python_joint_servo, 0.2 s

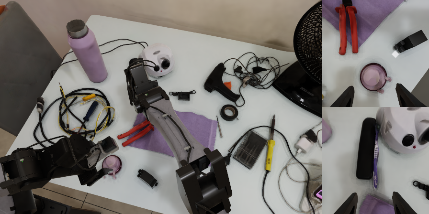R joints 43 138 122 -34 12 11, 475 94 94, 59 28 -75, 46 -89 3, 53. L joints -45 57 34 -32 1 0, 191 127 92, 40 -39 -83, -70 -71 0, 66. Camera 83 -87 772, 45 13 -89, 28 -96 0
right.servo_j([0.758, 2.405, 2.133, -0.591, 0.206, 0.185])
right.gripper.move(0.053)
left.servo_j([-0.782, 0.998, 0.601, -0.563, 0.014, 0.002])
left.gripper.move(0.066)

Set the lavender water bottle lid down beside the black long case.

right.servo_j([0.768, 2.471, 2.150, -0.572, 0.243, 0.199])
right.gripper.move(0.054)
left.servo_j([-0.775, 1.014, 0.577, -0.505, 0.007, -0.017])
